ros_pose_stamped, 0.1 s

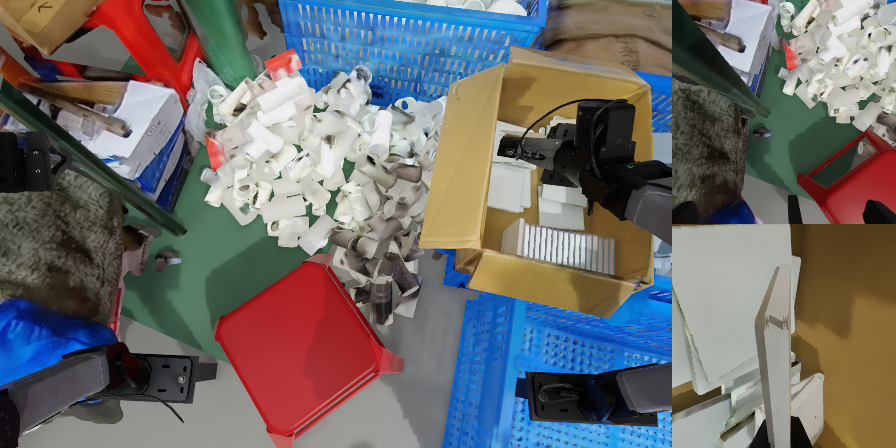R 439 -338 92, 66 -5 -75, 75 -8 66, 9. L 277 447 311, 50 0 -87, 2 -100 1, 92. Camera 46 27 794, 31 3 -95, 4 -100 -2
right_pose: {position: {x: 0.4390, y: -0.3376, z: 0.0923}, orientation: {x: 0.694, y: 0.628, z: 0.242, w: 0.257}}
right_gripper: {position: 0.0092}
left_pose: {position: {x: 0.2766, y: 0.4474, z: 0.3108}, orientation: {x: 0.966, y: 0.009, z: 0.259, w: 0.002}}
left_gripper: {position: 0.0920}

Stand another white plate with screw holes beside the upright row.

right_pose: {position: {x: 0.4218, y: -0.3291, z: 0.1075}, orientation: {x: 0.686, y: 0.639, z: 0.249, w: 0.245}}
right_gripper: {position: 0.0000}
left_pose: {position: {x: 0.2766, y: 0.4473, z: 0.3110}, orientation: {x: 0.966, y: 0.009, z: 0.259, w: 0.002}}
